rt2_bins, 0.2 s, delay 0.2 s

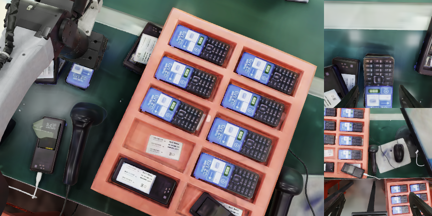R 277 -248 322, 48 -2 -88, -2 -100 1, 93. L 521 227 50, 23 0 -97, 2 -100 0, 59. Camera 282 -24 815, 23 8 -97, 34 -94 0

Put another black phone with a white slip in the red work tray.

0 128 128 128 128 128 128 0 116 136 132 129 111 138 90
